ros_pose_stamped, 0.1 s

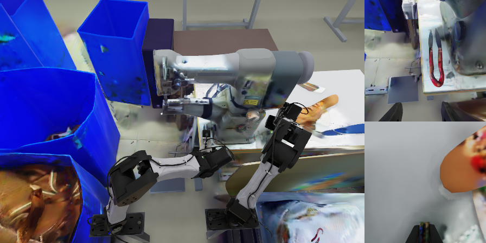R 437 -524 17, 59 -19 -79, -39 -92 -7, 11. L 277 -135 82, 77 -7 -63, -10 -100 -1, 44. Camera -121 -22 891, 56 -3 -83, -5 -100 0
right_pose: {position: {x: 0.4367, y: -0.5243, z: 0.0168}, orientation: {x: 0.923, y: -0.201, z: 0.326, w: 0.032}}
right_gripper: {position: 0.0109}
left_pose: {position: {x: 0.2774, y: -0.1347, z: 0.0817}, orientation: {x: 0.903, y: -0.046, z: 0.427, w: 0.016}}
left_gripper: {position: 0.0438}

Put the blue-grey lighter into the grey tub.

right_pose: {position: {x: 0.4201, y: -0.5320, z: 0.0393}, orientation: {x: 0.924, y: -0.198, z: 0.327, w: 0.032}}
right_gripper: {position: 0.0000}
left_pose: {position: {x: 0.2774, y: -0.1345, z: 0.0817}, orientation: {x: 0.903, y: -0.047, z: 0.426, w: 0.016}}
left_gripper: {position: 0.0442}
